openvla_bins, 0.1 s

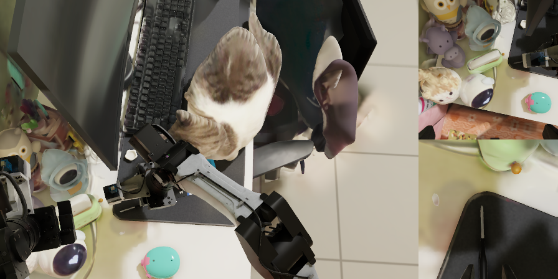R -151 132 1109, -44 43 78, -30 -90 33, 26. L -286 136 817, -7 -4 100, 99 -16 6, 95. Camera 1101, 0 -44 -90

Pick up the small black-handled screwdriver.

127 129 129 128 128 128 48 128 128 128 128 128 128 255
